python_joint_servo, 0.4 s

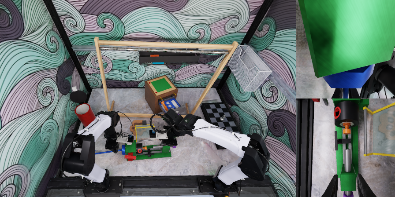R joints 48 89 69 -50 -19 -42, 184 -7 149, -3 46 -89, 100 7 0, 28. L joints -8 88 55 -75 8 76, 163 254 81, -34 -9 -94, -93 -9 35, 9. Camera -128 68 888, 65 0 -76, -1 -100 0
right.servo_j([0.838, 1.546, 1.205, -0.877, -0.337, -0.738])
right.gripper.move(0.028)
left.servo_j([-0.144, 1.540, 0.955, -1.317, 0.144, 1.332])
left.gripper.move(0.009)

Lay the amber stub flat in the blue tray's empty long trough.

right.servo_j([0.925, 1.651, 1.272, -0.817, -0.308, -0.656])
left.servo_j([-0.063, 1.512, 0.938, -1.323, 0.113, 1.416])
left.gripper.move(0.000)
